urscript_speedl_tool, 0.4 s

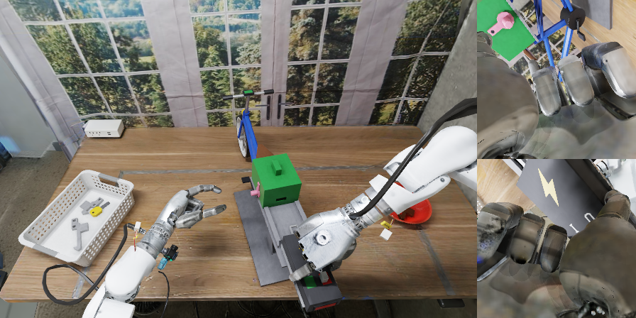R 160 627 290, -4 98 19, 98 0 22, 68, tips -46 -127 240, -45 -212 240, -11 -149 138, 9 -149 135, 27 -154 126. L -51 635 471, 97 16 19, -23 26 94, 57, tips -60 134 235, -59 201 235, -27 152 133, -6 155 129, 17 164 122. Camera 850, 0 71 70, 100 0 0

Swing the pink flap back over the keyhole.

speedl(in_tool([0.018, 0.001, 0.011, 0.00, -0.02, 0.00]), a=5) # right
rq_move(189) # right
set_thumb([0.000, 0.000, 0.000]) # right
set_index([0.000, 0.000, 0.000]) # right
set_middle([0.000, 0.000, 0.000]) # right
set_ring([0.000, 0.000, 0.000]) # right
set_little([0.000, 0.000, 0.000]) # right
speedl(in_tool([0.000, 0.000, 0.000, 0.00, 0.00, 0.00]), a=5) # left
rq_move(94) # left
set_thumb([0.000, 0.000, 0.000]) # left
set_index([0.000, 0.000, 0.000]) # left
set_middle([0.000, 0.000, 0.000]) # left
set_ring([0.000, 0.000, 0.000]) # left
set_little([0.000, 0.000, 0.000]) # left
